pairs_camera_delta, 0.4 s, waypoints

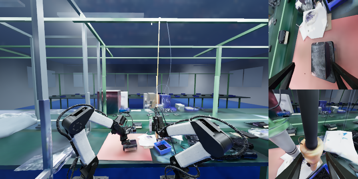R 215 336 754, 19 23 95, 98 0 -20, 57. L -48 421 712, 49 70 53, 15 53 -84, 93. Camera 562, 0 -100 -6

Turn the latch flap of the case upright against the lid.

R: position x=-3 y=-5 z=+5 rotation rx=+1.5 ry=-0.5 rz=+0.5 grip=+1 | L: position x=+1 y=-6 z=+4 rotation rx=+0.6 ry=+1.6 rz=-0.2 grip=+1
